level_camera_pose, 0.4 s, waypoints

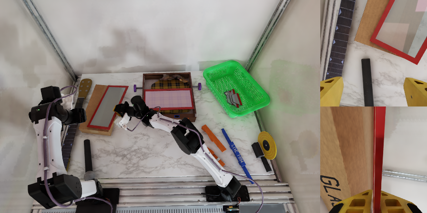R -264 894 527, -94 26 23, -25 -97 5, 4. L -393 736 393, -8 91 40, 98 0 19, 60. Camera 986, -1 85 52, 100 1 0
R434724382406526523475403505004 L402684348492591540598500519060

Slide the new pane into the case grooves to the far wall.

R437711381406517529484402508001
